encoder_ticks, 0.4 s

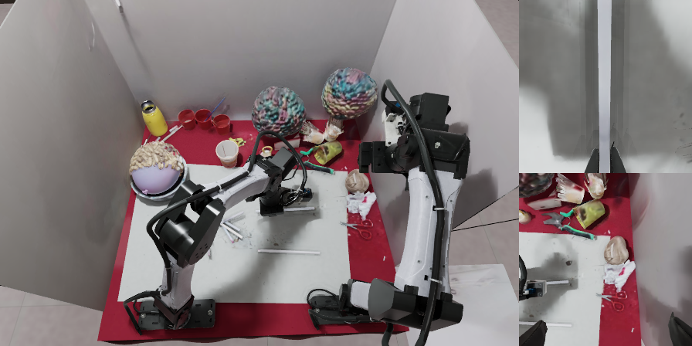R joints -14 78 100 -84 -5 -11, 281 -279 307, 48 -1 -88, -2 -100 0, 92. L joints -41 114 81 -51 8 47, 282 -44 32, -1 -17 -98, -100 -3 2, 7. Camera -96 5 931, 49 -1 -87, -3 -100 -1
1888,2940,3182,1097,1986,1928,92,1579,3351,2970,1468,2143,2582,7

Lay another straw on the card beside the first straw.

1888,2940,3182,1097,1986,1928,92,1573,3371,2972,1492,2164,2645,2
